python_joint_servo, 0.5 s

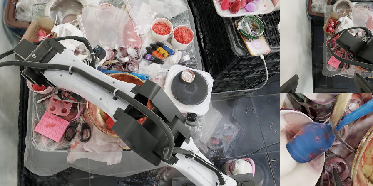R joints 50 146 127 -74 16 95, 342 113 20, 17 -19 -97, -71 -71 1, 14. L joints 13 78 99 -84 7 11, 277 273 317, 47 -2 -88, -1 -100 2, 92. Camera 106 6 678, 29 -8 -95, -9 -99 5
right.servo_j([0.874, 2.544, 2.219, -1.289, 0.271, 1.664])
right.gripper.move(0.014)
left.servo_j([0.224, 1.358, 1.725, -1.472, 0.129, 0.199])
left.gripper.move(0.092)

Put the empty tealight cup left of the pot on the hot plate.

right.servo_j([0.874, 2.557, 2.237, -1.294, 0.271, 1.664])
